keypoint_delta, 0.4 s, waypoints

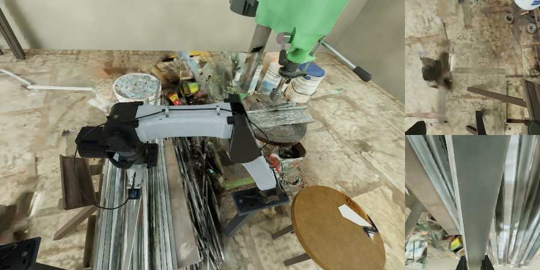R -113 512 320, 3 93 37, -100 5 -4, 13. L -586 336 310, -12 89 43, 96 -1 28, 92. Camera 569, 10 75 65, 99 -14 0

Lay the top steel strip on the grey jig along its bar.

R541492487515503481546499502 L500500500500500500500500500
